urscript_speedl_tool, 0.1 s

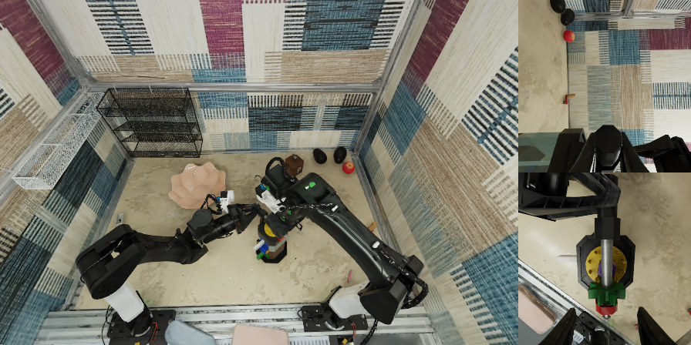R 57 651 342, -15 97 20, 74 -3 67, 57. L -18 694 420, 88 -3 47, -1 -100 -4, 20. Camera 893, -1 77 64, 100 1 0

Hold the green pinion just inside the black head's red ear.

speedl(in_tool([0.000, 0.000, 0.000, 0.00, 0.00, 0.00]), a=5) # right
rq_move(97) # right
speedl(in_tool([0.000, 0.000, 0.000, 0.00, 0.00, 0.00]), a=5) # left
rq_move(229) # left
